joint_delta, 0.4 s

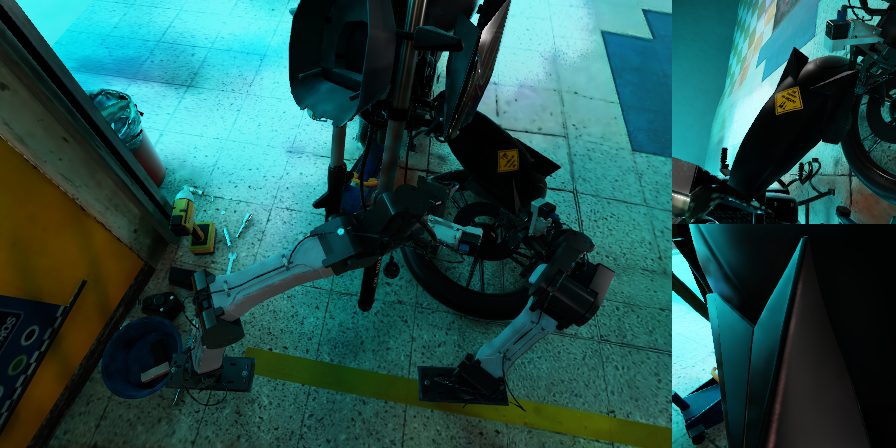R joints -38 119 48 67 -67 0, 429 -448 421, 87 49 -3, 49 -87 -6, 36. L joints -66 114 124 -30 -11 63, 269 -204 676, 56 -76 -33, -50 1 -87, 92. Camera -105 -13 1268, 49 3 -87, 5 -100 -1

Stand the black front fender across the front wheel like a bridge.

R487476570413455492499 L500500500500500500501
